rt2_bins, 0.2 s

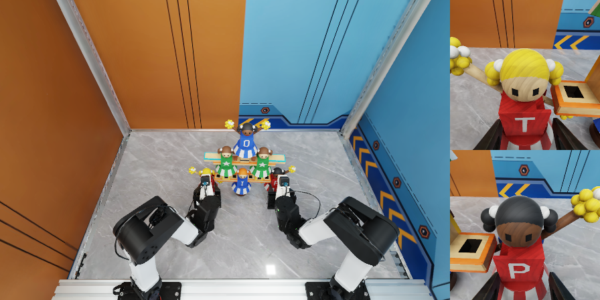R 360 -149 80, 96 -1 -26, -1 -100 2, 53. L 361 129 86, 97 2 -24, 2 -100 2, 54. Camera -122 63 883, 64 0 -77, 0 -100 0

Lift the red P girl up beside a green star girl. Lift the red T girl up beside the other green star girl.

0 128 128 128 128 128 128 107 128 128 128 128 128 128 106
